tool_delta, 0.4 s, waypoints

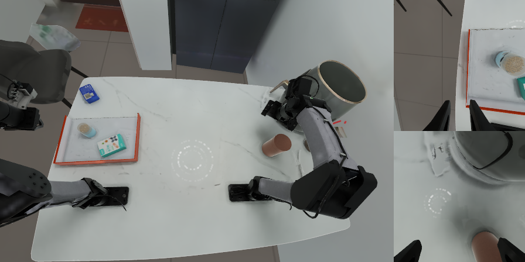R 411 593 322, 28 91 31, 82 -6 -56, 91. L -507 559 230, -15 97 17, 99 14 8, 26. Camera 732, 9 92 38, 100 -10 0

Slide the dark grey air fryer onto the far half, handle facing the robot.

R604435571485545528501 L495503499498498500501
